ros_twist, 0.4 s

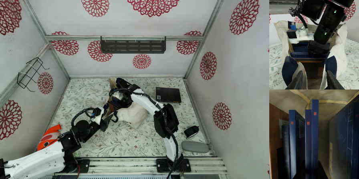R 357 15 130, 21 32 -92, 80 -60 -3, 17. L 235 85 219, 80 -57 -17, -58 -82 -1, 43. Camera -127 -68 881, 64 -1 -77, -1 -100 0

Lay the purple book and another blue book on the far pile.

right_twist: {linear: {x: 0.005, y: -0.014, z: 0.076}, angular: {x: 0.14, y: 0.17, z: 0.05}}
right_gripper: {position: 0.000}
left_twist: {linear: {x: 0.000, y: 0.000, z: 0.000}, angular: {x: 0.00, y: 0.00, z: 0.00}}
left_gripper: {position: 0.000}
